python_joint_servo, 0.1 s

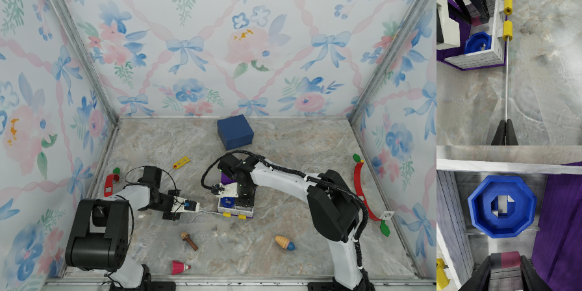R joints 46 120 92 -59 6 -36, 295 -21 36, 10 -4 -99, 99 -13 10, 32. L joints -3 90 40 -28 46 99, 258 170 40, 11 -73 -68, -94 15 -31, 3. Camera -119 70 881, 62 0 -78, 0 -100 0
right.servo_j([0.807, 2.093, 1.602, -1.031, 0.105, -0.634])
right.gripper.move(0.032)
left.servo_j([-0.050, 1.565, 0.697, -0.481, 0.805, 1.726])
left.gripper.move(0.003)

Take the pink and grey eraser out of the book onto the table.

right.servo_j([0.821, 2.032, 1.717, -1.183, 0.105, -0.648])
right.gripper.move(0.027)
left.gripper.move(0.000)
